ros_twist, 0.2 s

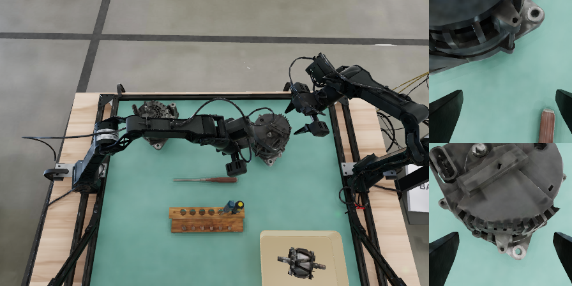R 174 -228 168, -15 57 -81, 96 26 0, 79. L 88 -57 107, 9 -46 -88, -99 -16 -2, 79. Camera -296 17 1026, 42 1 -91, 0 -100 -1

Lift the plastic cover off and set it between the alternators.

right_twist: {linear: {x: 0.000, y: 0.000, z: 0.000}, angular: {x: 0.00, y: 0.00, z: 0.00}}
right_gripper: {position: 0.080}
left_twist: {linear: {x: 0.111, y: -0.062, z: 0.147}, angular: {x: -0.79, y: -0.12, z: 0.28}}
left_gripper: {position: 0.080}
